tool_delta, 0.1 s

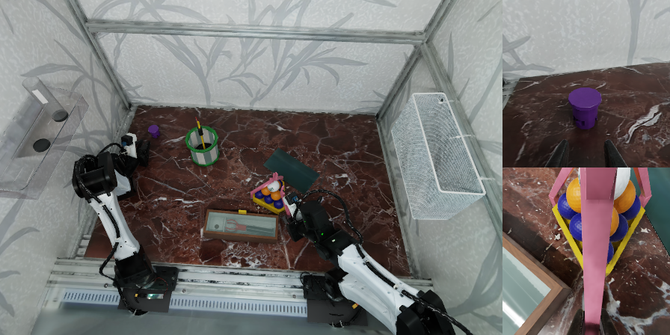R 134 900 341, -38 71 59, 85 1 53, 9. L -434 928 671, 29 9 95, 96 0 -29, 30. Camera 972, 0 86 51, 100 0 0

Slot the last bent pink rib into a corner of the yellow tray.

R502507511496502503491 L500500500500500500499
